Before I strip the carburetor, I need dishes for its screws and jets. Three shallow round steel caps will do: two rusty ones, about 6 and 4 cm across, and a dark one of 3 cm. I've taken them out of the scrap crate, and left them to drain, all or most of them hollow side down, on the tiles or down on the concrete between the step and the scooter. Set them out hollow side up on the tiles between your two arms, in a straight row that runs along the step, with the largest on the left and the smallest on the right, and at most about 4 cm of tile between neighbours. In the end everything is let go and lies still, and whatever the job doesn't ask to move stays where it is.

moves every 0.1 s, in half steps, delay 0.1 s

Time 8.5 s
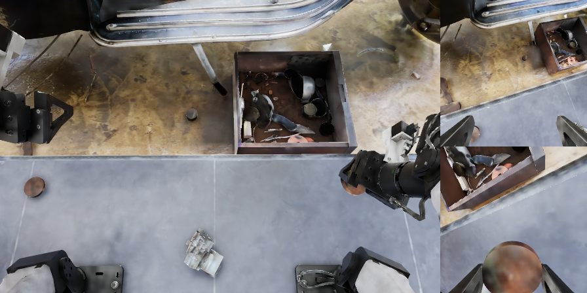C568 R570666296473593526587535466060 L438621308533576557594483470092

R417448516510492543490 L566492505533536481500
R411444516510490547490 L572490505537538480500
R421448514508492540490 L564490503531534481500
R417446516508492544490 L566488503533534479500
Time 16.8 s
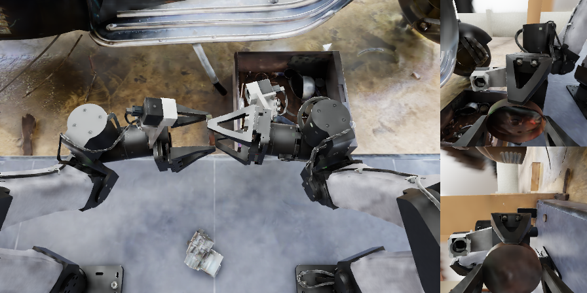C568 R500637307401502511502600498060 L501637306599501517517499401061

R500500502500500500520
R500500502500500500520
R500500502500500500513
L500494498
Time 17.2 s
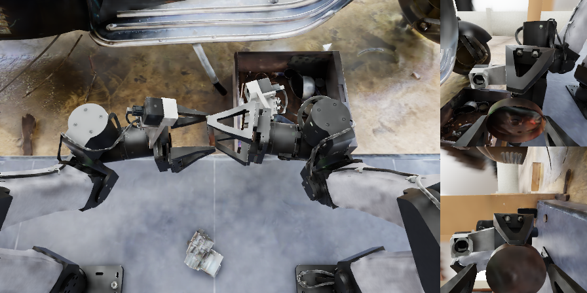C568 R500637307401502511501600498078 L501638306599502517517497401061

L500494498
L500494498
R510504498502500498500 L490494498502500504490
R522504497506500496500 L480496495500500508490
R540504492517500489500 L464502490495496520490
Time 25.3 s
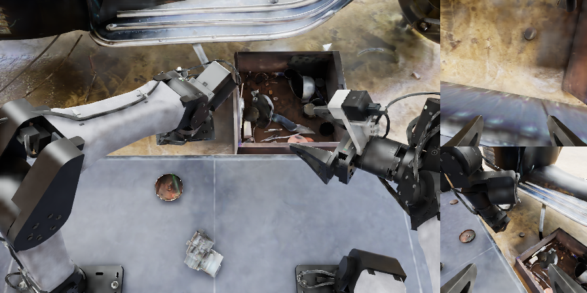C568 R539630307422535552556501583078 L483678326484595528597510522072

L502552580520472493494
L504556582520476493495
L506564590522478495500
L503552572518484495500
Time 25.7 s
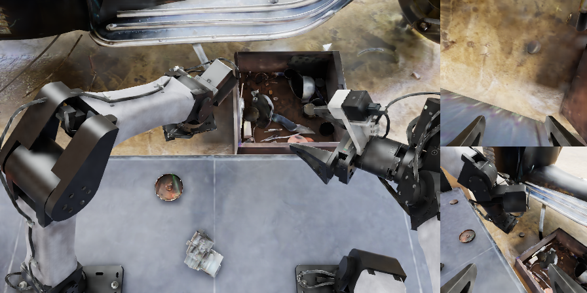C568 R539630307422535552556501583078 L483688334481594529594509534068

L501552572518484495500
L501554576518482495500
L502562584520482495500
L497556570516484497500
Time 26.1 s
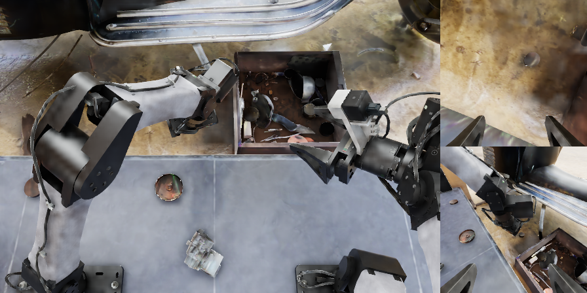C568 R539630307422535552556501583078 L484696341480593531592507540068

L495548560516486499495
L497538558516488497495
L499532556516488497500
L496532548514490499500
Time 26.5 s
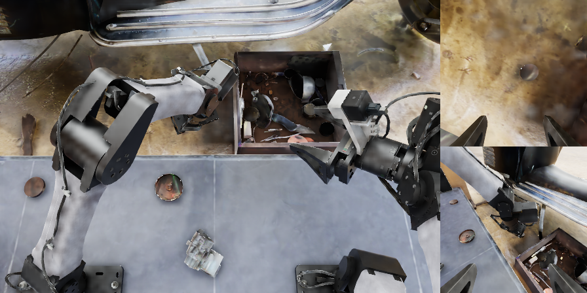C568 R539630307422535552556501583078 L484704347478592532589505545063

L494530544512490499500
L492528540512492499500
L492526540512492499500
L492524538512492499500
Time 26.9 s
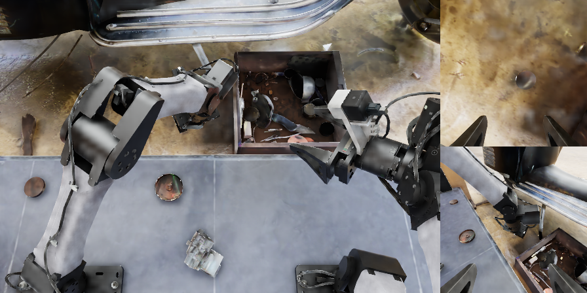C568 R539630307422535552556501583078 L484707349478592532588505547063

L492524538512492499500
L492522534512492501500
L492520534510494500500
L493518532510494500500
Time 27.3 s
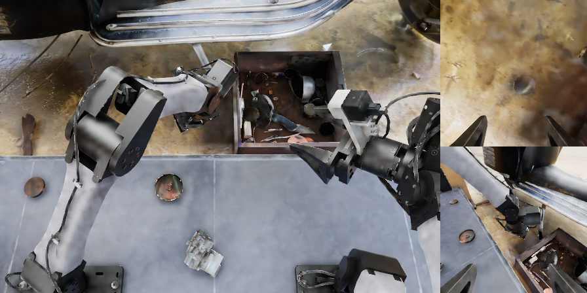C568 R539630307422535552556501583078 L484709351477592533587504549063

L491516528510494500500
L489514524510496500500
L489514522508496500500
L489514522508496500500
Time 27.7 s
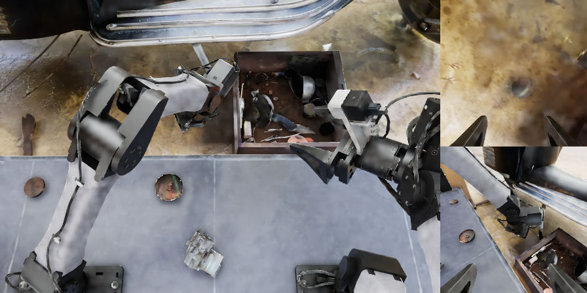C568 R539630307422535552556501583078 L484709352477592533587503549063

L489514522508496500500
L491512520508496500500
L495506514506498500500
L502500510
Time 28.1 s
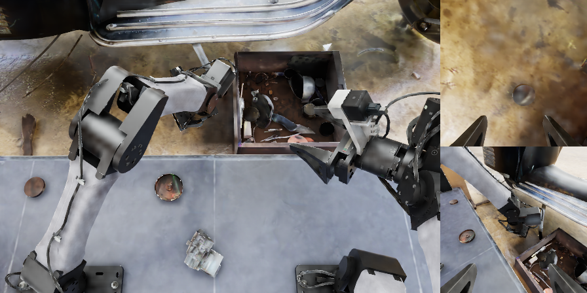C568 R539630307422535552556501583078 L483711354476591535586503551063

L504498504
hold
hold
hold
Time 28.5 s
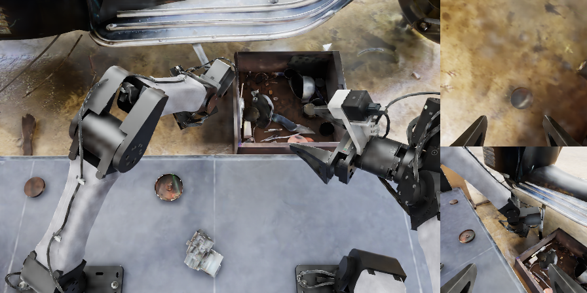C568 R539630307422535552556501583078 L483711355476590537586502551063

hold
L500504504
L500510510
L501520520
L499528524
L493522516
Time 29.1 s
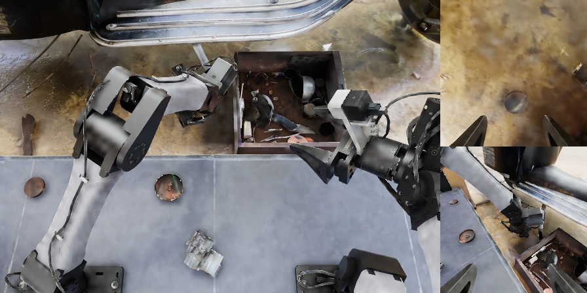C568 R539630307422535552556501583078 L484713359477590538586500552063

L492522504
L492520498
L498524498
L498526498
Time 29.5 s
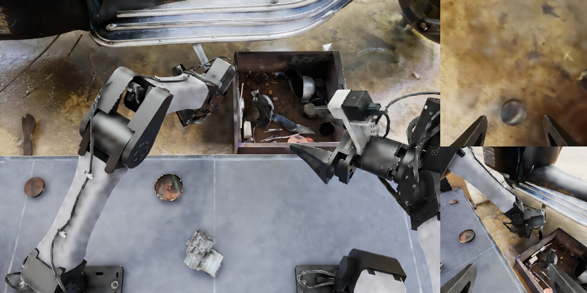C568 R539630307422535552556501583078 L483716359476590537585501553063

L498520500
L500516502
L500514504
L502510504
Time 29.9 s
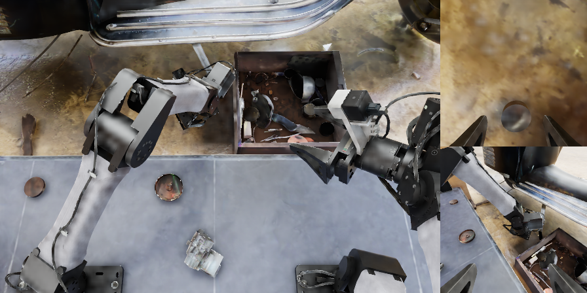C568 R539630307422535552556501583078 L483720359476590536585502552063

L500510502
L500510502
L500508502
L500508502
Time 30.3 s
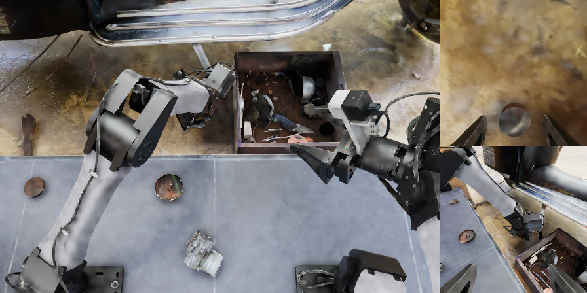C568 R539630307422535552556501583078 L483721359476590536585501552063

L498506500
hold
hold
hold
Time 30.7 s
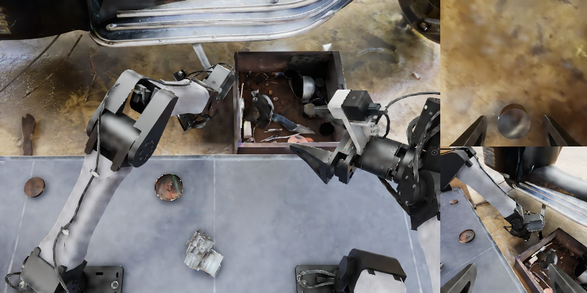C568 R539630307422535552556501583078 L483722359476590536585501552063

hold
hold
hold
L498502498
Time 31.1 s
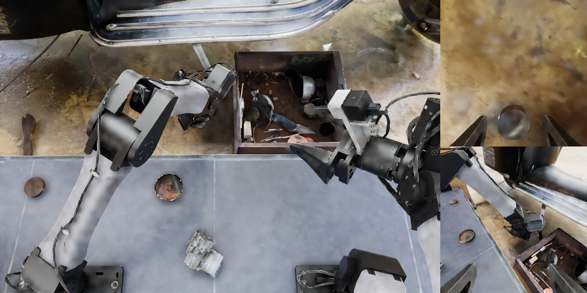C568 R539630307422535552556501583078 L483722359476590537585501552063

L500502496
L500502496
hold
hold
L500502496
hold
hold
L500502496
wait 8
L500502498500500500460
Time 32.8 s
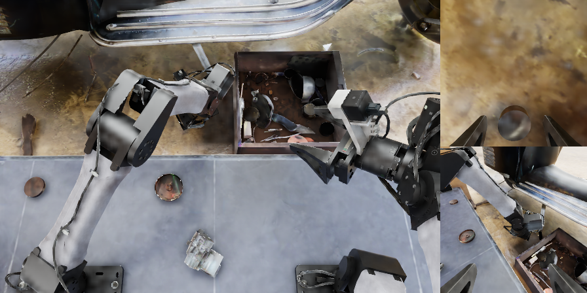C568 R539630307422535552556501583078 L483722359476590537586502551063

L500502500500500500460
L500500500500500498478
L500500500500500498489
L502500500500500498490
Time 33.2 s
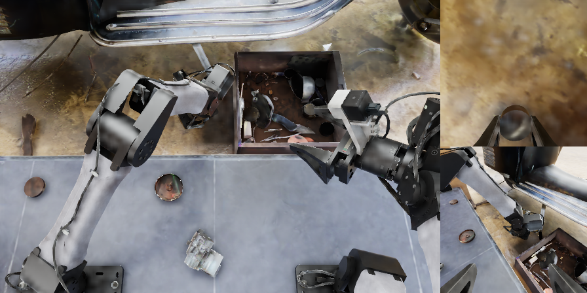C568 R539630307422535552556501583078 L483722359476590536586502551033

L502500500500500500490
R496500500500498502500 L502486498500502496490
R492500500502496504500 L502470494500502492490
R488502499502496504500 L505444484503506482490
R484502497502494504500 L509416478503510474490
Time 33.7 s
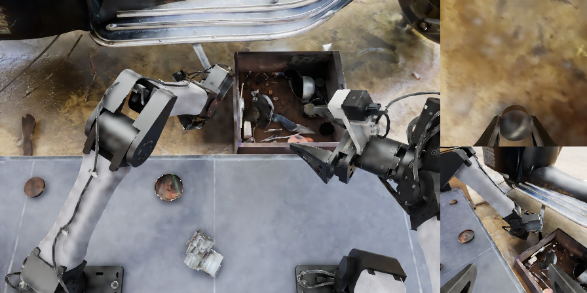C568 R539630307422535552556501583078 L482722358477590537586501551033

R484500497502494504500 L514410493507510474490
R484498499502494506500 L532388509518512463490
R482500499502494506500 L541378512522514455490
R484500497502494506500 L538398508518512461490
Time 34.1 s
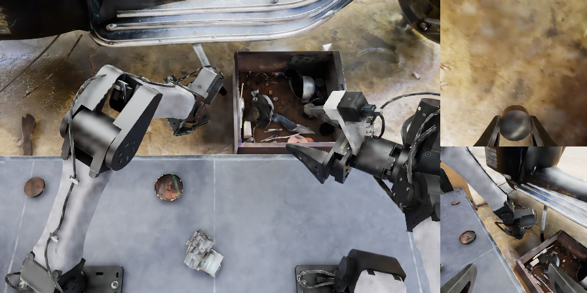C568 R538631307421534551554501584078 L480715349488593534587494548033

R478498497504490508500 L542396508520514457490
R470500497504488510500 L544394500522516451490
R472498497504488510500 L534410498518514461490
R470496497505488512495 L540396504520516455490
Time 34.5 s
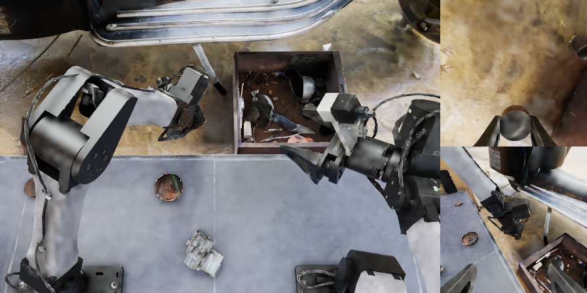C568 R534633307418531548551502586078 L482705342507593535587477544033

R468492499507488512495 L546388506524518449490
R470494497506488510500 L538402502520516459490
R468492497505488512500 L540394500522516455490
R468490499507486512500 L546386498524518451490
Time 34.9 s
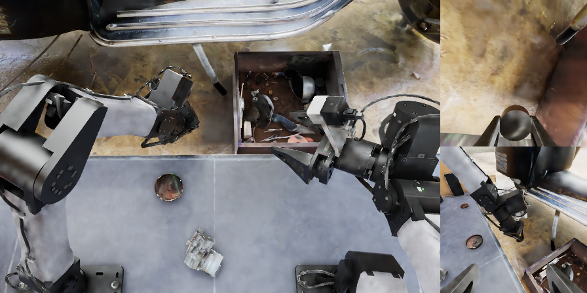C568 R530634307415528545547503588074 L484697339524589539583461539033

R472492497507488512500 L538402496522516459490
R468490497507488512500 L540392498524518455490
R464492496509486514500 L544384494524520449490
R470488497508488510500 L536398496522516457490
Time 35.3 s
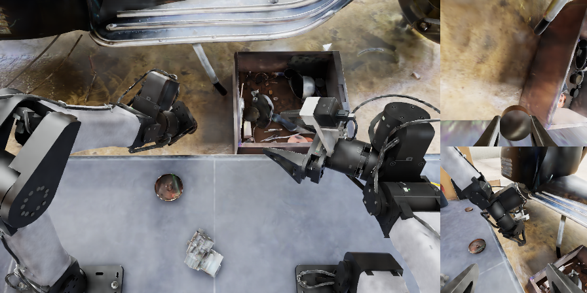C568 R527635307412524541543504590074 L485690334539583539578448534033

R470490499509488512494 L538388494524518453490
R468486497511486513494 L543380488524518447490
R470490495510488510500 L537396490522516455490
R470488497509488512500 L539384490522516451490
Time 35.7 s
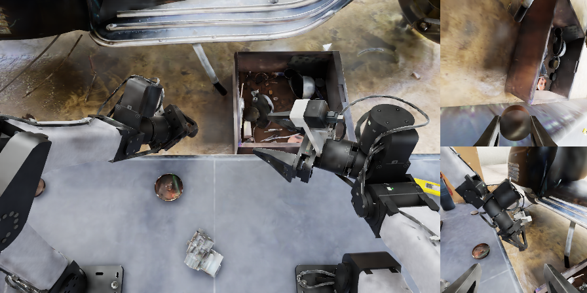C568 R521636307408519536537506593068 L487680327557573539568432528033

R468486497511488513500 L541376486524518447490
R474490497510488510500 L533392487522516455490
R472488495510488510500 L533382483522516451490
R470486497511488513500 L535376478524518447490
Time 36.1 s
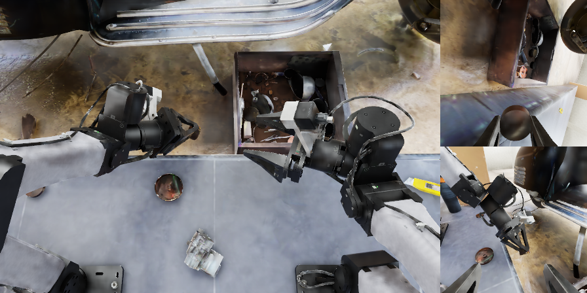C568 R518637307406514532533505594068 L490672323570560538556420523033

R472490495510488510500 L531390481522516455490
R472490495510488510495 L531380479524518451490
R470486495511488513495 L531370475524520447490
R474488493510490510500 L525384479524516455490
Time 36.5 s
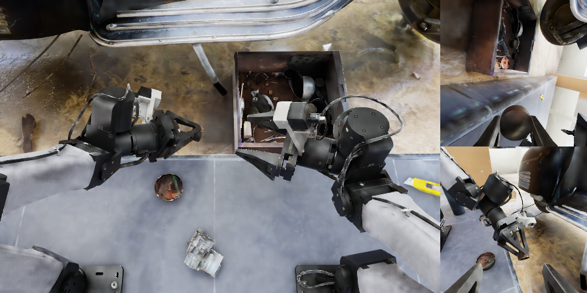C568 R514638307405510528529505596065 L492665318580548536544412519033

R480488493510492510500 L527378475524518453490
R484482495512494509500 L525378473526518453490
R486486495510494506500 L521384471524518455490
R488490495506494506500 L519386473526518459490
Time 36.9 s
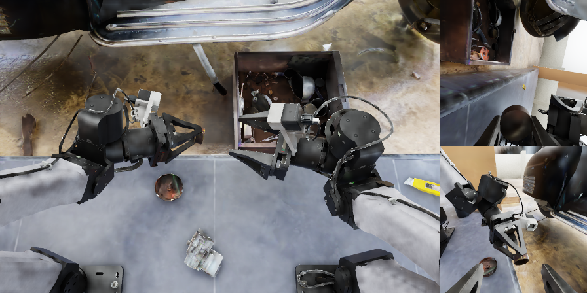C568 R510637306403506524525504597064 L494656313589530533526405516033

R490492496506496504500 L517390477526516463490
R490494496504496504500 L515400481526514467490
R490494494504496504500 L513408481525512471490
R492498496 L513414483523512475490
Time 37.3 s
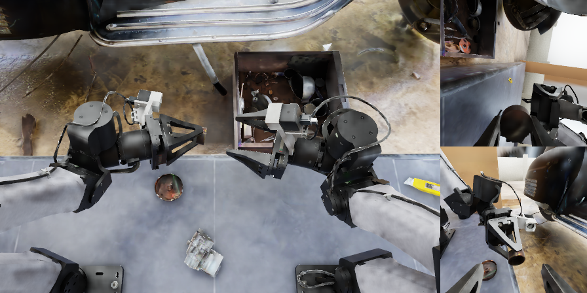C568 R509637306403504523523502597064 L495649311593518531515402512033

R492498496 L511422482523510477490
R494498496 L509426484521510479490
R492498496502496502500 L509430482521510479490
R490500498 L509430482521510481490
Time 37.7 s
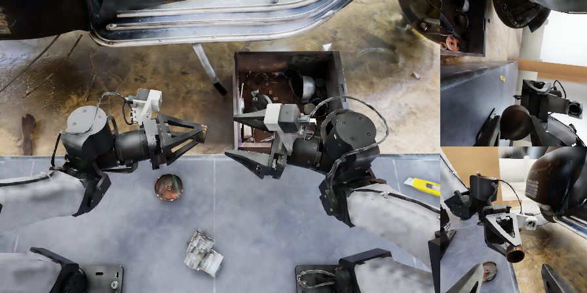C568 R509637306403503523523502597064 L495645310594512530509401511033

R492500498 L509438484521510483490
R492496496502496502500 L509444486519510485490
R494496498 L509446484519510487490
R494496498 L509454486517508489490
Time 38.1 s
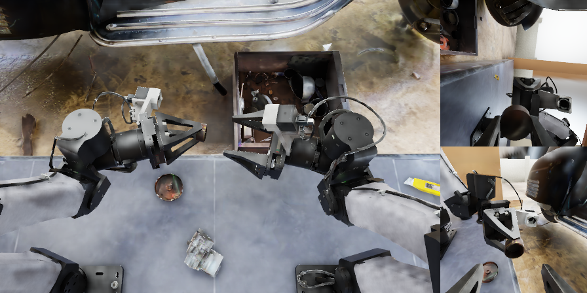C568 R508637306402503522522503598064 L496641309595506530504400508033

R494496498 L507460488516508491490
R494494496 L507460488516508493490
R496496498 L509462488516508493490
L508464490514508493490
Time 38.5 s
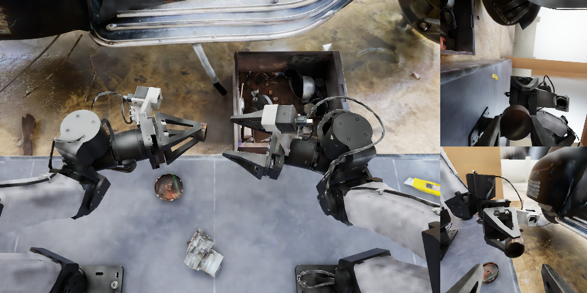C568 R508637306402502521521502598064 L496641308596505529503400507033

L506466492514506493490
L504470494512504495490
L502478498508502496490
L502484500
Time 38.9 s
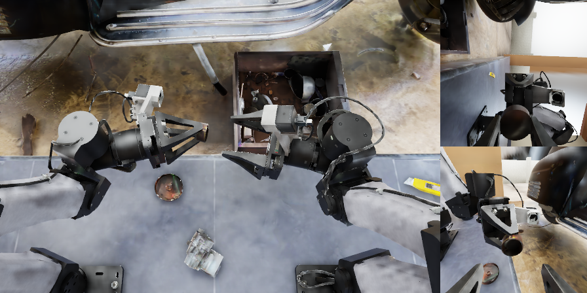C568 R508637305402502521521502598064 L496638307596502527501400503033

L502488502
L502494504
L500496504
L500496504
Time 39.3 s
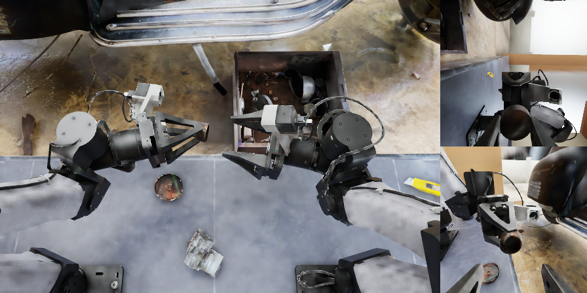C568 R508637305402502520520502598064 L496637307597501526500400501033

L500496504
L500496504
L500498504
hold
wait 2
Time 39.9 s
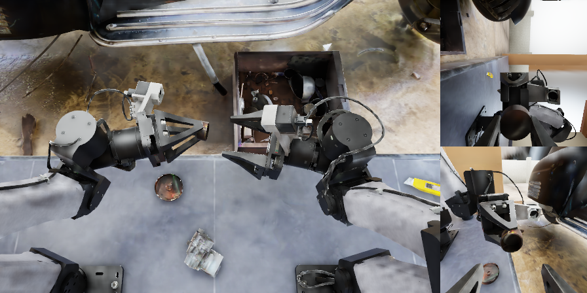C568 R508637305402502520520502598064 L497636307597500526500400501033

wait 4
R486498503
R472496505
R464496508
R467496515
R475498519502508502500
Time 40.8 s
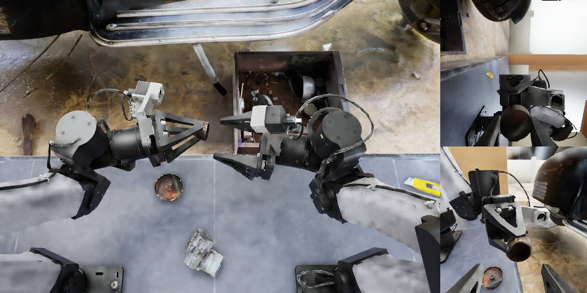C568 R502637304401502516516502599064 L497636307597500526500400501033

R479496519502510502500
R483494519502510502500
R489492518504510502500
R489492518504510502500
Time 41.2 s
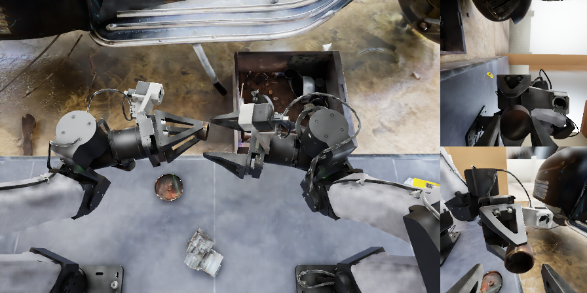C568 R499637305401502516516503599064 L497636307597500526500400501033

R487496515502508500500
R485494515502508502500
R491496516502508502500
R497498514500508500500
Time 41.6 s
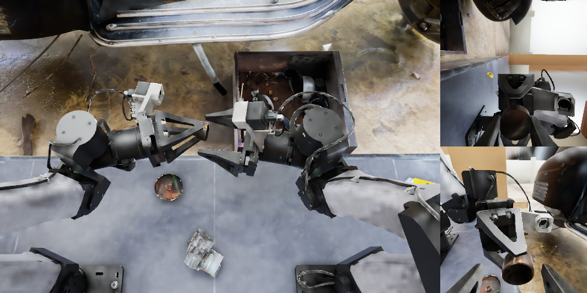C568 R496637306401502517517502599064 L497636307597501526500400501033

R501496512502508500500
R502494510502506500500
R502496508502506500500
R502496508502506500500
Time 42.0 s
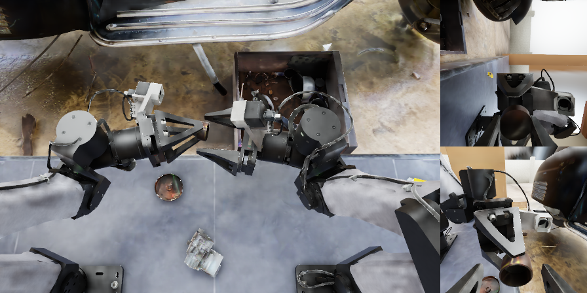C568 R496637307402502518518502598064 L497636307597501526500400501033

R502496508
R500496504
R500496502
hold
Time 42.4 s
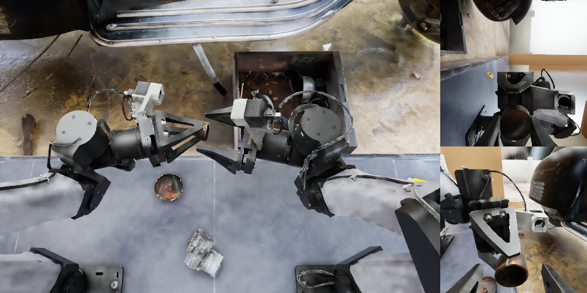C568 R496637308402502520520502598064 L497636307597501526500400501033

hold
hold
R500498498500500500460
R500500498500500500460
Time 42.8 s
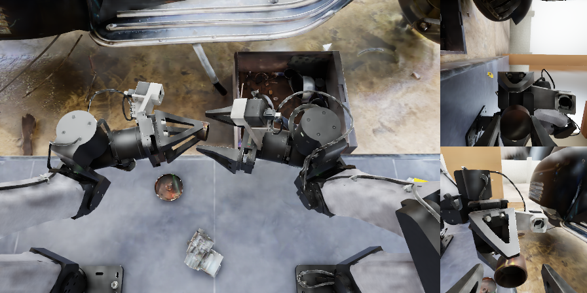C568 R496637308402502520520502598054 L497636307597501526500400501033

R500502498500500500478
R500502500498500500492
R500502500498500500492
R500502500500500500492
